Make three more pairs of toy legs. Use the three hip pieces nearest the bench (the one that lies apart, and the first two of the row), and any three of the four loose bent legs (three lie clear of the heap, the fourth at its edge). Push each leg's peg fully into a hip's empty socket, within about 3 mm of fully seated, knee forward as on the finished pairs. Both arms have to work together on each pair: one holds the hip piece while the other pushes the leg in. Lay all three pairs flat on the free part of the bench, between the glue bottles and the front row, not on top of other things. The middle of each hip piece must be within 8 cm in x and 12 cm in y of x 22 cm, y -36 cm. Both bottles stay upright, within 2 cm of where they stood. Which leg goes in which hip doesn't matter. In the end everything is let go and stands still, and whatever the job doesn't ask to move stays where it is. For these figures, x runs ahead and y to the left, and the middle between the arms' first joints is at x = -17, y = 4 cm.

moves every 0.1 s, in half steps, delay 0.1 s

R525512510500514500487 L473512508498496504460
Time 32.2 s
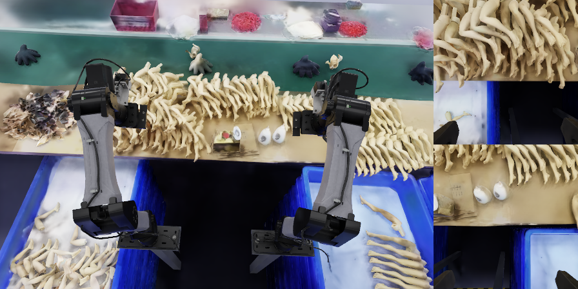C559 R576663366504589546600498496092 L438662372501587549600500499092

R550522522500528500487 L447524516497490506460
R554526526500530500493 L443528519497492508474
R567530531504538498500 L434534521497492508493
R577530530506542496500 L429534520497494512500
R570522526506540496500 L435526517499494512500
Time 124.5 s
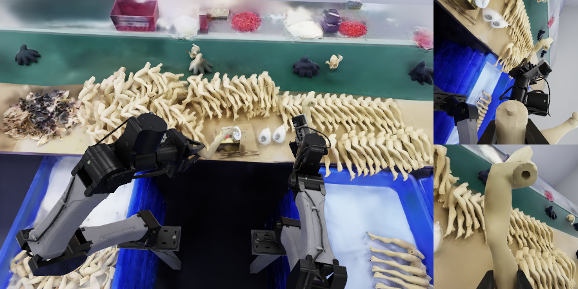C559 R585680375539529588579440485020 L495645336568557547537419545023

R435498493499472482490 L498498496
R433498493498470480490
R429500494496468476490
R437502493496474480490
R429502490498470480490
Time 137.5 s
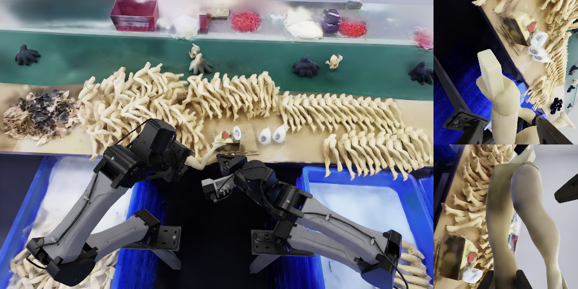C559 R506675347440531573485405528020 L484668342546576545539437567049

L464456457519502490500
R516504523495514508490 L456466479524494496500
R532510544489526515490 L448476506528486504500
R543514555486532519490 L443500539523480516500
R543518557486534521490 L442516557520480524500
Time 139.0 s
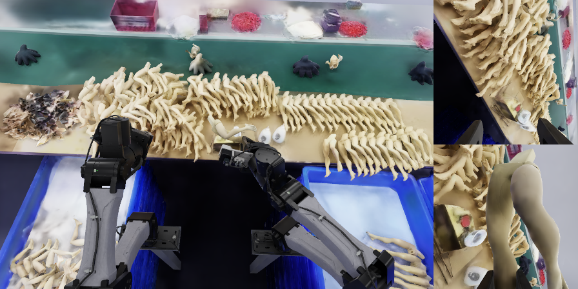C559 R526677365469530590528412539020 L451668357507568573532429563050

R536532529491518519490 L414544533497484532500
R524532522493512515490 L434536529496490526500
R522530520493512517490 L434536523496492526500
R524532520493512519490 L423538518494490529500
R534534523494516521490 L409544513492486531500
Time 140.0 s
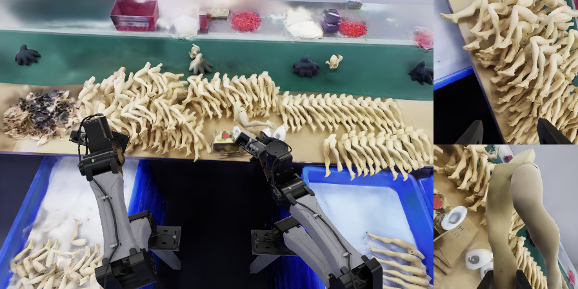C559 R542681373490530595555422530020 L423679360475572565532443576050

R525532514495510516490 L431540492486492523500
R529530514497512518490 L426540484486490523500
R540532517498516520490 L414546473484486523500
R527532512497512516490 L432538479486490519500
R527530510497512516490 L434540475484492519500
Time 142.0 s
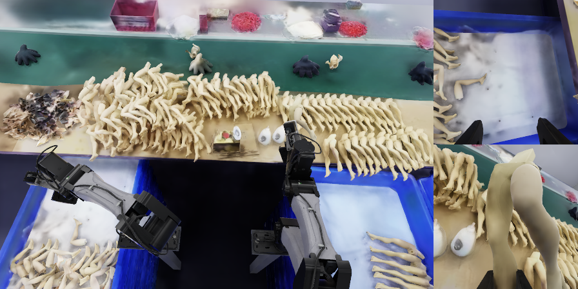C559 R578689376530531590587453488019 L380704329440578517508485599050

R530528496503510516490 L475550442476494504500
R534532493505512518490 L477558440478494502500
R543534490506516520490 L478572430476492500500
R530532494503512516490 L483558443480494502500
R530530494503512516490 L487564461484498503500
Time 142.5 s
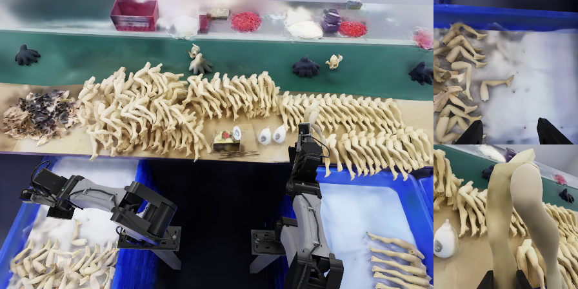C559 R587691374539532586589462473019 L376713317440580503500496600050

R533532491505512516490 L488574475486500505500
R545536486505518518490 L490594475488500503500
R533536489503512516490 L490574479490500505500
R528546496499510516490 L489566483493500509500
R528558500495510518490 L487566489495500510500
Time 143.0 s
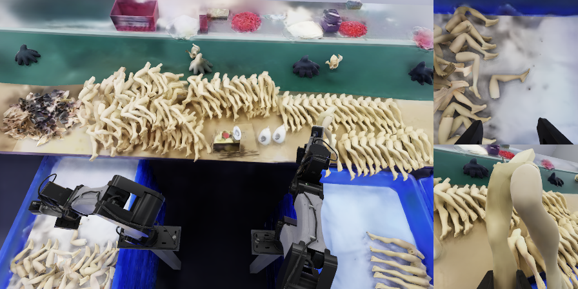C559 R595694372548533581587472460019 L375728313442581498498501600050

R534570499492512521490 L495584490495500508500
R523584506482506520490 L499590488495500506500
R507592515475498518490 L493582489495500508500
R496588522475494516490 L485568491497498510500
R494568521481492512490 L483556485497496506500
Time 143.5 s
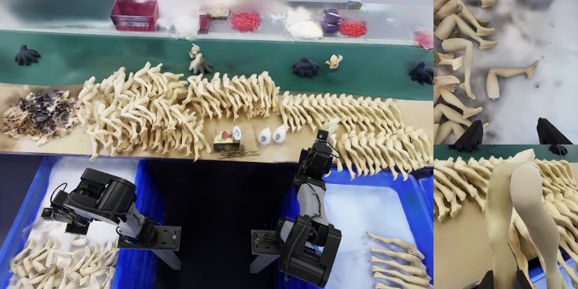C559 R600709372550549572587476456019 L376745312444583497499503600050

R496540522489492507490 L482542479496494502500
R498522524494492504490 L486534477494494500500
R496516524496492504490 L488528481494496498500
R496516520496492504490 L487522485494496498500
R493516519496492504490 L489518485494496498500
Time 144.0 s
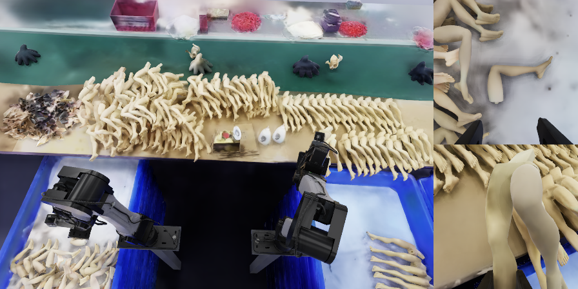C559 R601719373547560565588476459019 L375755310447585494495504600050

R491514517498492504490 L493518485494498498500
R491514517498492504490 L497518482494498497500
R491516517498492504490 L499520482494498495500
R491516517496492504490 L499520484494498495500
R491510517498492502490 L501518488494500497500
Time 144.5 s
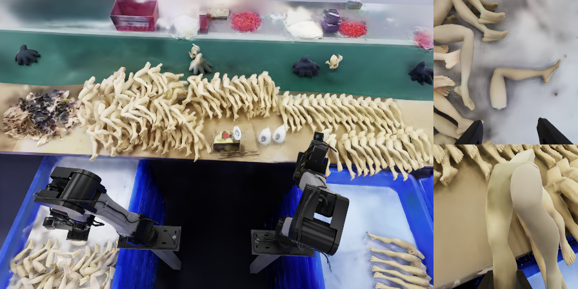C559 R601722374546563563588476460019 L373757308449586492493505600050

R491504515500492502490 L507514487494500497500
R493504511502492502490 L507510489
R493504511502492502490 L505506490
R493504509502492502490 L505506490
R493504509500492502490 L505506490
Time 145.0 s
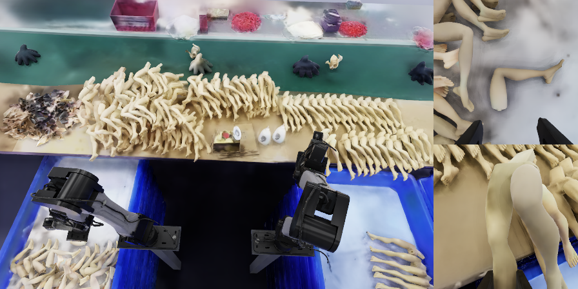C559 R600722374545564563589476461019 L373758308450586492493506600050

R495504506500494502490 L505506490
R496504504 L505506492
L505504494
L506502498
L506502498
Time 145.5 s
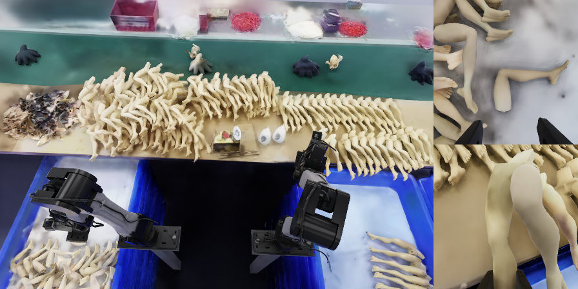C559 R599723376542564564590478463019 L372759307450586490493508599050

L508504499
L508504499
L508504499
L506504500
L504502500
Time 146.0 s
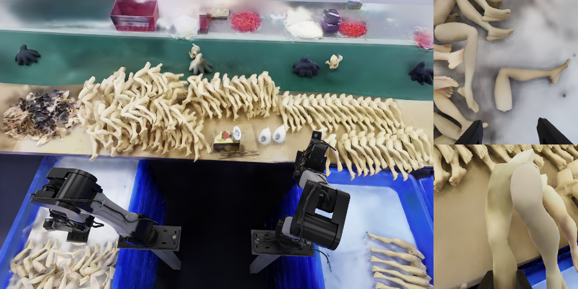C559 R599723376542564565590478463019 L373759307450586490493508599050

hold
hold
R502508502496500500490 L492518495500496494489
R502516502494500500490 L481536488499494490489
R502522504492500503490 L470548482499490488493
R500520504492500503490 L459544483499490492500
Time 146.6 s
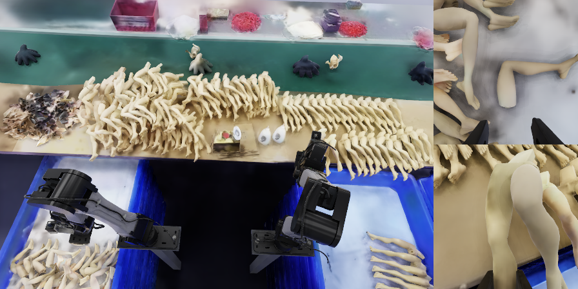C559 R599725376541566563591477464019 L374764305455589487491510599039

R500512504 L463526493
R500512504496500500490 L472524496502496498500
R502516502494500500490 L476524500502498498500
R500514502 L476518500
R500512502496500500490 L478518504502500498500
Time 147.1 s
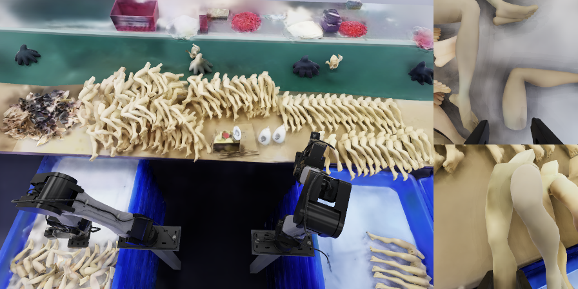C559 R600728376540569560591477465019 L371772303461591485488511599039

R500510502496500500490 L478514506
R500512504 L478518506502500498500
R500508502 L482512505
R500508502498500500490 L482510505
R500508502496500502490 L484510505502500500500
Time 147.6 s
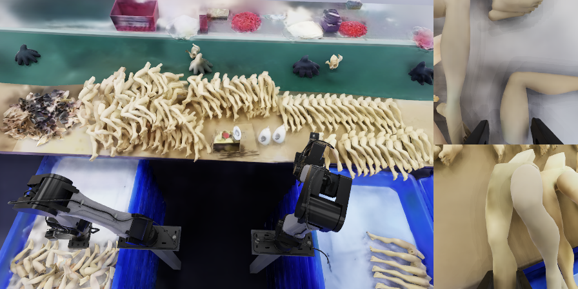C559 R600731377540571559591477466019 L370775302463592484488512599039

R498510502 L486514503502500498500
R498512500494500502490 L484516505
R498512496 L484510505
R498510496 L488506505
R498508494 L492504505
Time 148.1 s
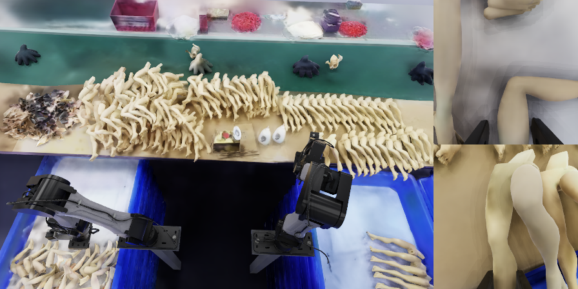C559 R600732377539571558591477466019 L369778303464592484488512599039

R498506494 L492504503
R496506494 L492502503
R498506494 L492502503
R498506494 L494502504
R496506494 L496502504
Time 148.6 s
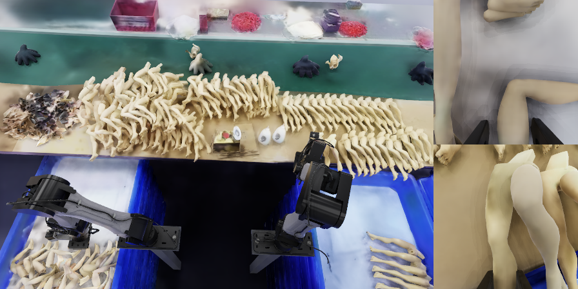C559 R600732378539571558591477466019 L369778303463592484488512599039

R496508494
R496508494 L502502502
R496506494 L504502502
R498506496 L504502502
R498504498 L504502502
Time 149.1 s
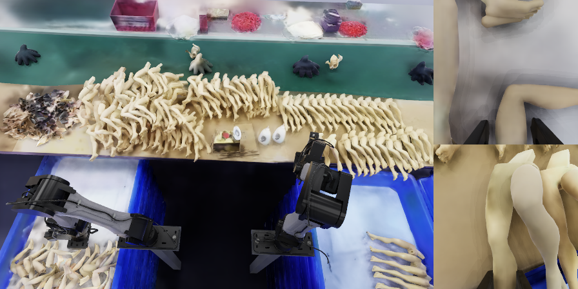C559 R600732377539572557591477466019 L368778303464592485488512599039

hold
hold
hold
hold
R500500500500500500517 L500500500500500498462
R500500500500500500517 L500500500500500498462
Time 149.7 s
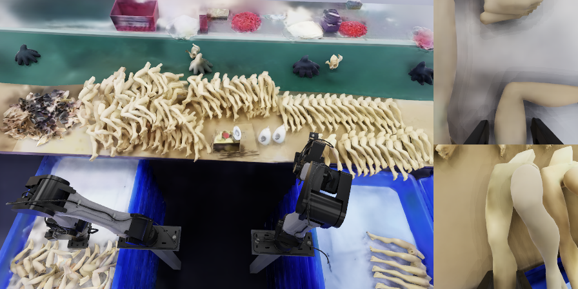C559 R600732377539573557591477467020 L368778303464592485488511599031

R500500500500500500514 L500500500500500500477
L500500500500500500477
L500500500500500500477
hold
R495490492 L500470500
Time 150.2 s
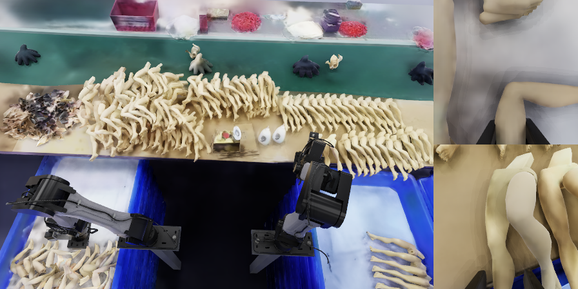C559 R600732377539573557591477467035 L368778303465592485488511599024

R491478487 L500440500
R491470483 L496422500
R490458481 L494402500500504504490
R492458477 L508404499502506500490
R490460475 L522408496502510496490
R489432461 L530392496502516494490
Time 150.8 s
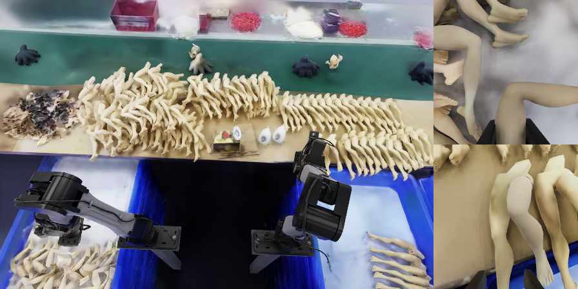C559 R598727375538572558592477468035 L366763303462592486489510599024

R486404449 L534376497503520492490
R477382440498500498500 L536362501505524492490
R469384434494496498500 L534358503505528490490
R457430441484488495500 L529372508505528492490
R454470450477482494500 L529388512505526492490
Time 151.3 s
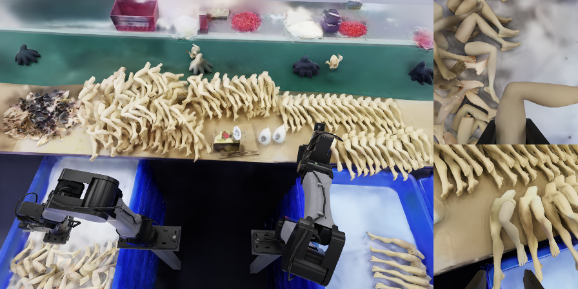C559 R594703370539567564592477468035 L368738302461592493499507600024

R453494460475480490500 L535404513505524492490
R471500466479486490500 L531434510503518494490
R476486476487486485500 L528432524506522500490
R479478484491484483500 L525426538509524507490
R471472488492478481500 L520408553511528513490
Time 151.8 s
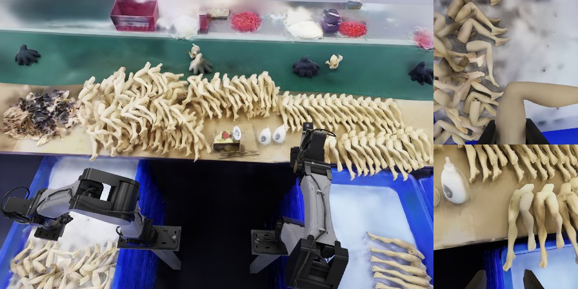C559 R584700366532572561595472484035 L373724304465594499510504599024

R483476489497484484500 L510422543509524515490
R483478487497484482500 L512430553509526517490
R479478488494482480500 L523440562511528517490
R471476490494478478500 L526434574514530521490
R469472490496476478500 L532430576516532523490
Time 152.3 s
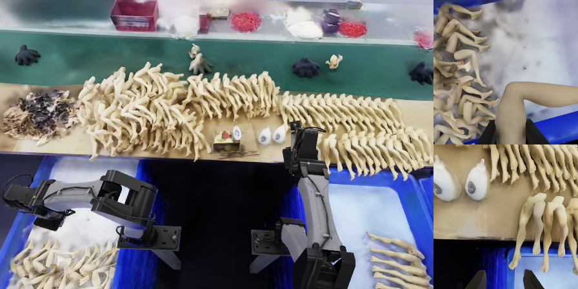C559 R577697366527572564594465501035 L376713313460591510523500597024

R471472486496474476500 L538436573518532523490
R475474484498478478500 L540446567518530519490
R475472484498476476500 L548450566518532519490
R474474482498476476500 L556454566517534517490
R477474484498478476500 L555460560517532515490
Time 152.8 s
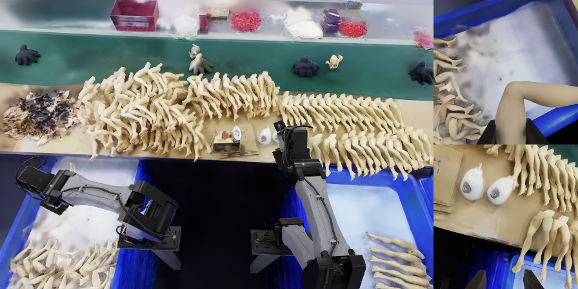C559 R568694366521571567588456520035 L382702325452584526541495591024

R476474482500476476500 L559458557517532515490
R476472480500476476500 L565458557519534516490
R480474480500478478500 L562464551517532515490
R480472480500476476500 L566462547519532514490
R480474478500476476500 L570462544519534514490
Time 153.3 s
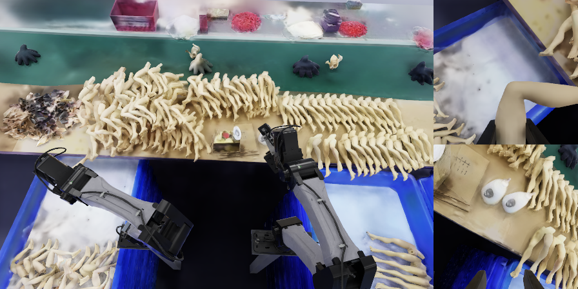C559 R559690364515570570577447537035 L393694336451576544559491581024

R484476477502478478500 L563468539519532512490
R484474475502478478500 L569466536521534514490
R484472473504476476500 L575466536521536514490
R486474477504478478500 L569470534519532512490
R488474475504476476500 L573466532519534512490
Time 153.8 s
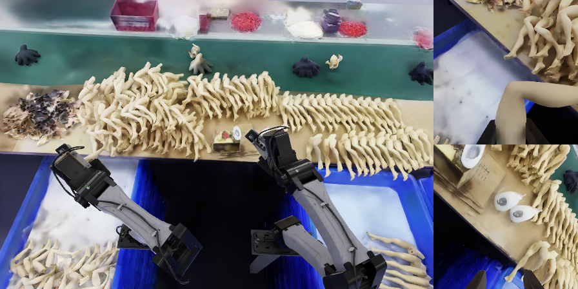C559 R551686361508569572562440551035 L405688342456567560574488567024

R488474473504476474500 L577468530521536512490
R492476477504480478500 L568474523519532509490
R490474473506476475500 L572480526516536505490
R489474469506474473500 L577482532514540501490
R494478474506478477500 L565486529512534501490
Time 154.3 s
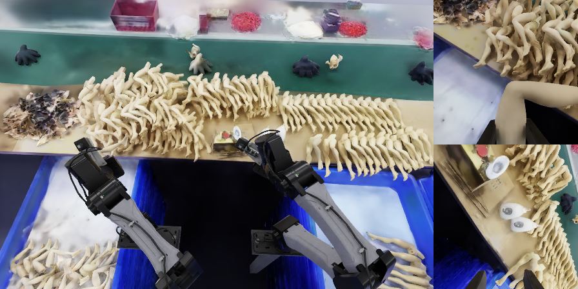C559 R544683357501568574544434561035 L418683347467559574586487549024

R498474474506478477500 L563486531510536495490
R498474470508476475500 L565488535507538491490
R489470463510468473500 L578490542503546488490
R487468461512464471500 L584488545501550486490
R495470460512466469500 L584480541501548486490
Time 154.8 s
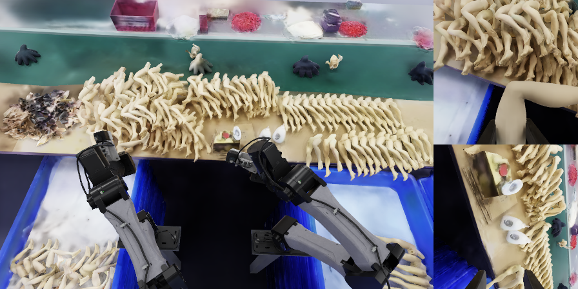C559 R537679351491566575521428566035 L431685353492562578595481525023

R497470462514466469500 L585472539503548486490
R501472462515466469500 L591472533503548486490
R505472463516466471500 L593472529503548486490
R507472465518466470500 L596474522501548484490
R509470467518466470500 L598474518499548484490
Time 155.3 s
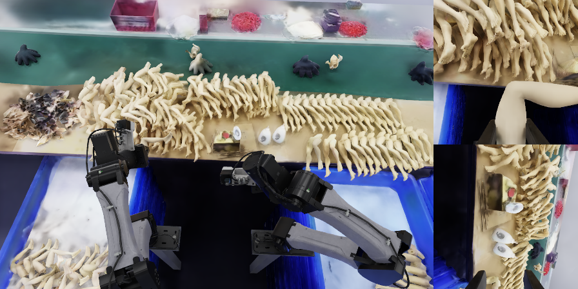C559 R530673343478563575491423563035 L447686359522568570596471497023

R511472467520466470500 L601476512497548484490
R514472469520466472500 L603478506497548482490
R516474471522466472500 L602478498497548482490
R518476472522466472500 L602480494495546482490
R521482484518478478500 L574472494501534486490
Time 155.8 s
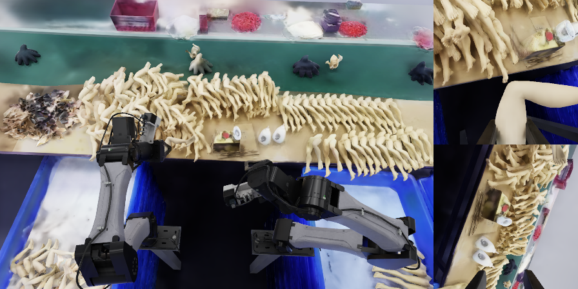C559 R527668335464559572465420548035 L465689362548572551588461473023

R523482486518480480500 L573472490499534486490
R523480486520478480500 L579476486497536486490
R521482488519482484500 L571476486499532488490
R523480490521480484500 L576480478495534486490
R523480490521478482500 L578480474493536487490
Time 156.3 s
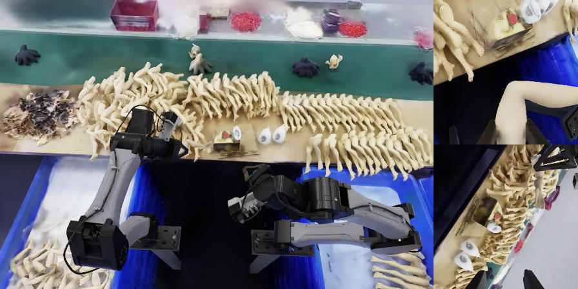C559 R526665330455557569449420533035 L478689360560572533578454459023

R523482492519482484500 L570480476495532488490
R520488500517486487500 L570482472495532486490
R519496509517490489500 L568480468495530486490
R515498511515492491500 L570478468495532486490
R505506518511494493500 L562478469495528488490
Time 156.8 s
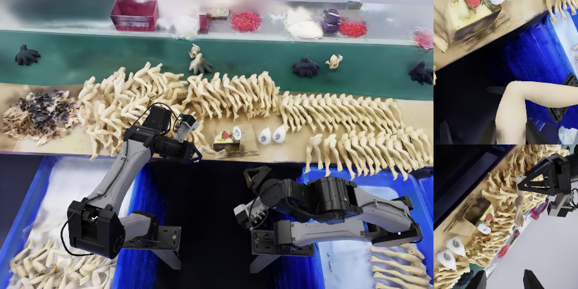C559 R527662327450555567440422519035 L491691355567572515568447449023

R493514519508496495500 L550478474495522488490
R486520519 L542478474497520490490
R479518512502492502500 L536478477497516490490
R481514510502494506500 L532478479497514490490
R481510508502494506500 L529478482499514490490
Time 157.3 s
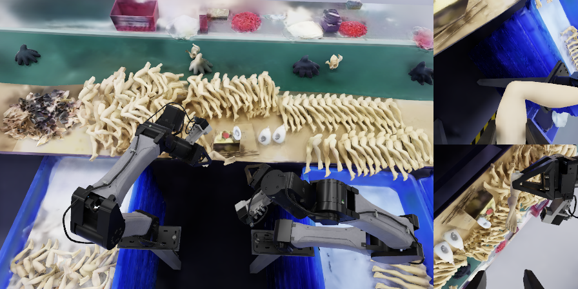C559 R528664331453555569436425517035 L498692352569572503561444444023

R483510507502494506500 L529478484499512490490
R485510509500496506500 L529478482499512490490
R485512509500498506500 L529476482499512490490
R486510505500496506500 L523476488499510490490
R488508503502496506500 L517476491499506490490
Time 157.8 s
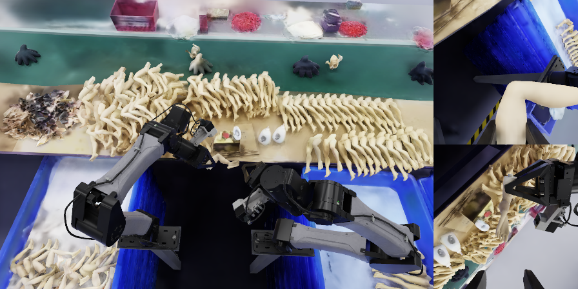C559 R526665332452555568437424516035 L501692350570572498557442442023

R492506503 L513476491501506490490
R494506502 L513476491501506490490
R496504502 L511476491501506490490
R496506502 L511478491501504492490
R498504502 L509480493503504492490
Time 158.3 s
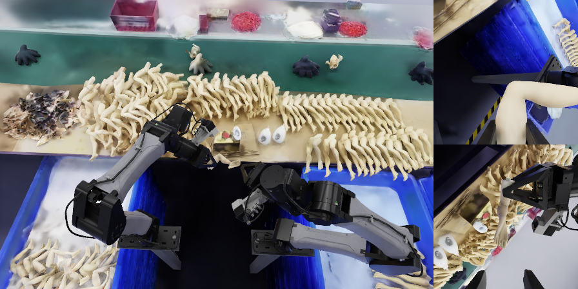C559 R525666332451554568437424515035 L502691349571571496556441442023

L507484493504504496490
L504488496
L502490498
L500494498
L498496500
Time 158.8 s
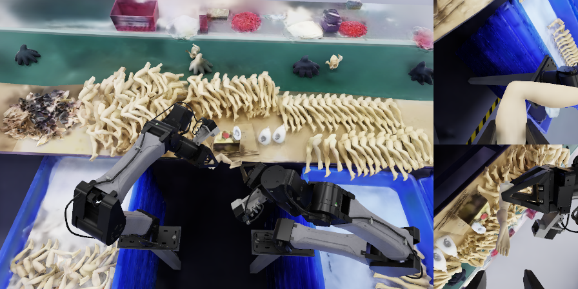C559 R525666333450553569438423514035 L503690349572569495554440441023

hold
hold
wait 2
R485518513500504502508
R468534525500508504508
R461538535500508504505
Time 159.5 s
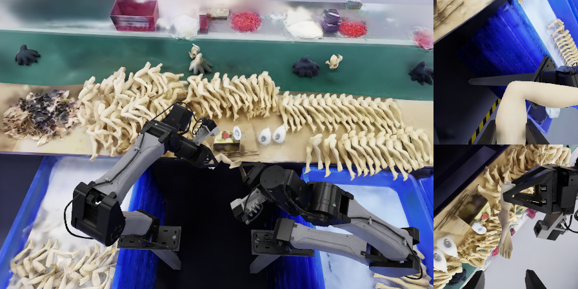C559 R524668334451553569438423515040 L503689349573569496553440441023

R459526537502504506500
R466506529503502508500
R466504525503498508500
R468504521502496506500
R472510524
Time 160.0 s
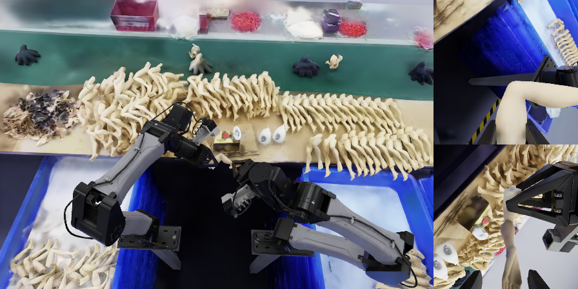C559 R520673339453552571440422517042 L503689349573569496553440440023

R475508516
R477504514
R479504512
R481508514
R481512514
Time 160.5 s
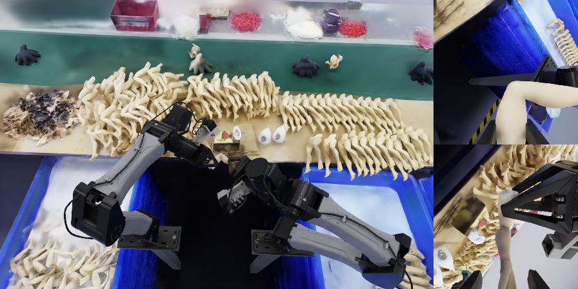C559 R517675343452551572441421517042 L503689349573569496553440440023

R481510514
R481508514
R485504509
R488502505
R490502503
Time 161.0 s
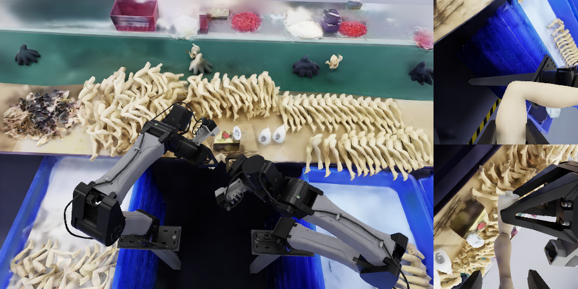C559 R515677345452551571441421517042 L503689349573569496553440440023

R492502503
R492504503
R494502502
R494502500
R496502500
